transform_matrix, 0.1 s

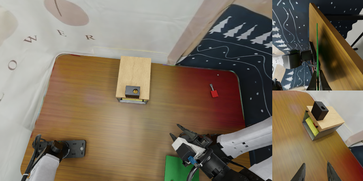R 61 -147 171, 71 51 -49, 70 -60 39, 35. L -165 -127 51, 25 -93 -28, -6 28 -96, 4. Camera 85 -3 609, 27 -3 -96, -4 -100 2
right matrix: 0.093 0.699 0.709 0.061 0.617 -0.600 0.509 -0.147 0.781 0.390 -0.487 0.171; gripper: 0.035
left matrix: -0.966 -0.064 0.249 -0.165 -0.257 0.276 -0.926 -0.127 -0.010 -0.959 -0.283 0.051; gripper: 0.004

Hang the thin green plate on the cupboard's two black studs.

right matrix: 0.093 0.699 0.709 0.061 0.617 -0.599 0.510 -0.147 0.781 0.390 -0.487 0.171; gripper: 0.034
left matrix: -0.969 -0.245 0.023 -0.147 -0.106 0.331 -0.938 -0.109 0.222 -0.911 -0.347 0.096; gripper: 0.000
